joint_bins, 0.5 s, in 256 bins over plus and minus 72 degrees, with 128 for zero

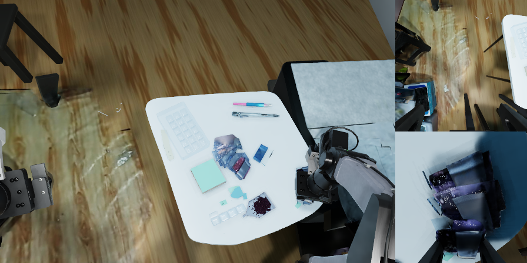R joints -27 89 43 -42 1 -6, 204 -332 13, 0 -1 -100, -37 -93 1, 43. L joints 13 77 99 -84 6 11, 276 280 324, 48 1 -88, 1 -100 0, 92. Camera 69 11 816, 44 -10 -89, -22 -98 0

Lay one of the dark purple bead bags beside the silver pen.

128 119 138 110 128 129 109 128 128 128 128 128 128 255
